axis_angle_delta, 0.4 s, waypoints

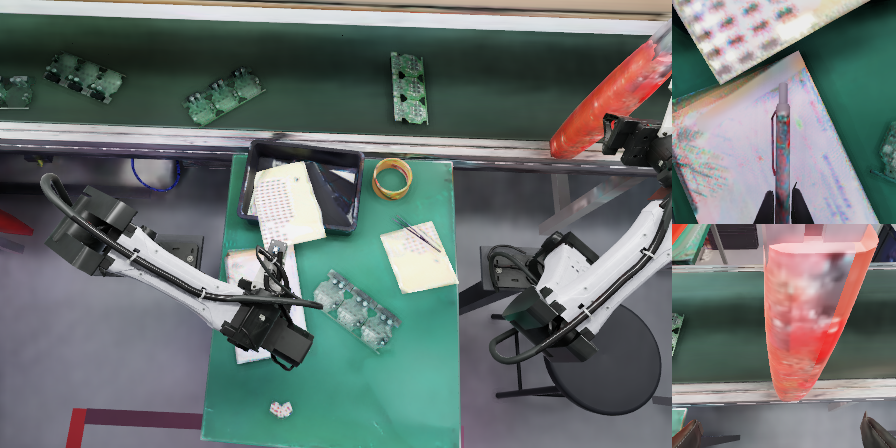R 190 -461 305, 84 -3 -55, -3 -100 1, 92. L -63 142 65, 45 -3 -89, -22 -97 -8, 9. Camera -198 13 962, 29 1 -96, 4 -100 0

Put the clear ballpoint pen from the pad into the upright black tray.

right position: 0.0 0.0 0.0
left position: 2.2 -4.9 5.0; rotation: -0.62 -0.69 0.37 8.9; gripper: 0.0
